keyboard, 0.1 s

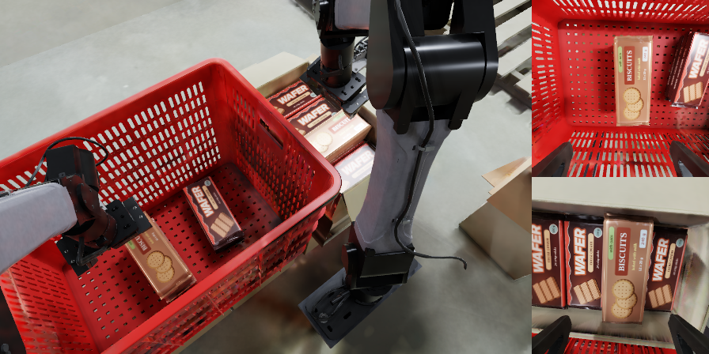R 148 556 507, 17 97 15, 68 0 -74, 92. L -283 611 214, -12 98 15, 78 0 63, 92. Camera 911, 0 87 50, 100 0 0

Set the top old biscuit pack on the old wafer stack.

R> f13 L> d3 f14 w4 l1
